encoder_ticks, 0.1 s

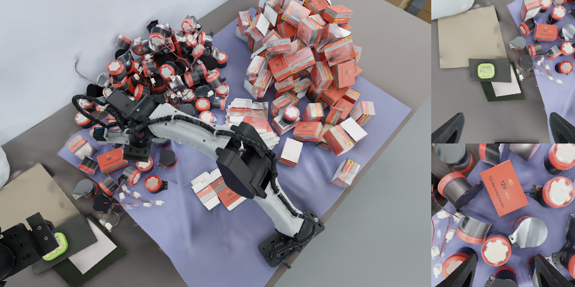R joints 27 128 114 -55 -12 -30, 449 38 104, 23 34 -91, 86 -52 2, 64. L joints 13 77 97 -83 5 12, 278 279 299, 46 1 -89, 0 -100 -2, 94. Camera 54 0 800, 37 -23 -90, -53 -85 0
2355,3502,3346,1423,1914,1708,64,2197,2927,3154,1105,2107,2186,94

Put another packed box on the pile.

2326,3565,3434,1415,1799,1556,65,2197,2927,3154,1105,2107,2186,94
